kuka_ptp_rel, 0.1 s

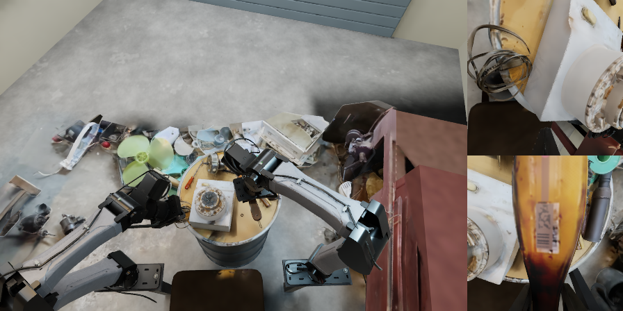R joints 47 86 78 -71 7 33, 214 -93 164, 21 6 -98, 24 -97 -1, 31. L joints -37 60 42 -47 16 -56, 166 125 111, 16 -45 -88, 23 -84 48, 0. Camera -110 -46 925, 52 0 -86, -2 -100 -2

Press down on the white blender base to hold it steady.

R: PTP_REL {A1 -0.57, A2 -0.37, A3 -3.58, A4 3.12, A5 0.14, A6 0.11}
R: GRIP(0.0)
L: PTP_REL {A1 1.94, A2 0.28, A3 2.77, A4 -3.72, A5 -0.77, A6 3.95}
